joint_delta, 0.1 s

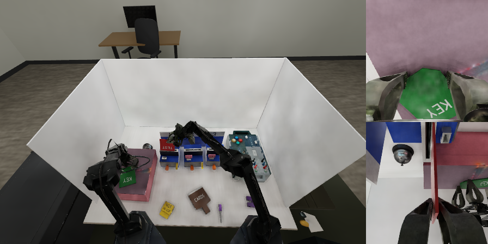R joints 34 43 -37 -142 -62 -66, 455 169 236, 1 69 -72, -100 2 1, 3. L joints 19 12 28 -2 50 -142, 333 404 129, 1 0 -100, -31 -95 0, 61. Camera -123 36 1010, 69 4 -72, 3 -100 -3

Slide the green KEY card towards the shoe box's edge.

R500500500500500500497 L505498505503502495501
